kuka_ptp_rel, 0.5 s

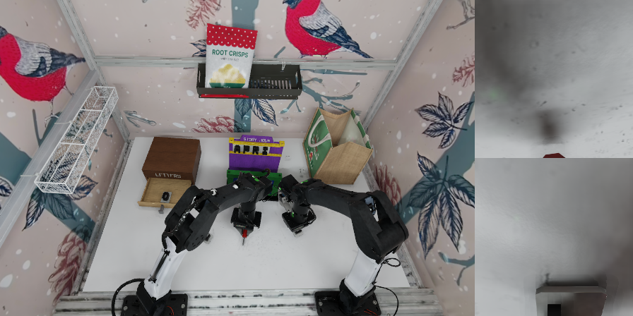R joints 27 103 62 -54 1 5, 252 -179 22, -9 -5 -99, 38 -93 1, 6. L joints -48 126 95 -71 10 -33, 234 14 35, -27 2 -96, -22 -97 4, 17. Camera -128 72 919, 63 -3 -78, -2 -100 2

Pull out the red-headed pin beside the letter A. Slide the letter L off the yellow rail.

R: PTP_REL {A1 -0.14, A2 -0.18, A3 0.64, A4 -0.35, A5 0.01, A6 -0.54}
R: GRIP(0.0)
L: PTP_REL {A1 -0.23, A2 -0.49, A3 0.11, A4 0.02, A5 -0.26, A6 -0.28}
L: GRIP(0.0)
